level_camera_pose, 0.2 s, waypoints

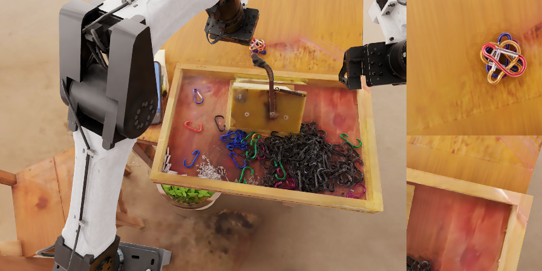R 272 419 296, -4 91 41, 100 1 7, 91. L 44 485 459, 21 93 31, 92 -8 -39, 48. Camera 558, -7 91 40, 100 8 0
R568605324496591541600501507091 L511621365521593531592492461048

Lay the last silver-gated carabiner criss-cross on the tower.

R568605324496591541600501507092 L496616349506598521600495496042
